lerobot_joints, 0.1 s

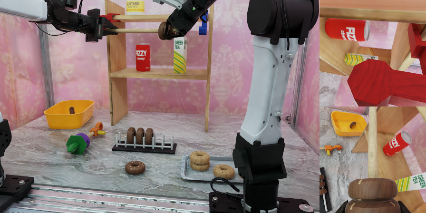R joints 25 84 97 -47 -19 -49, 349 -84 375, 58 62 -53, 80 -31 51, 55. L joints -14 82 75 -3 25 -89, 426 124 376, 76 -63 -17, 16 -7 98, 13. Camera -508 -185 358, 96 15 -25, 16 -99 0
{"right_j1.pos": 25.1, "right_j2.pos": 83.6, "right_j3.pos": 96.8, "right_j4.pos": -46.9, "right_j5.pos": -18.7, "right_j6.pos": -48.7, "right_grip.pos": 58, "left_j1.pos": -14.0, "left_j2.pos": 81.9, "left_j3.pos": 74.9, "left_j4.pos": -3.2, "left_j5.pos": 25.0, "left_j6.pos": -88.6, "left_grip.pos": 14}

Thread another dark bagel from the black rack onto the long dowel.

{"right_j1.pos": 25.7, "right_j2.pos": 84.7, "right_j3.pos": 97.9, "right_j4.pos": -46.1, "right_j5.pos": -18.4, "right_j6.pos": -47.9, "right_grip.pos": 45, "left_j1.pos": -13.7, "left_j2.pos": 82.0, "left_j3.pos": 74.9, "left_j4.pos": -2.8, "left_j5.pos": 25.4, "left_j6.pos": -88.7, "left_grip.pos": 0}
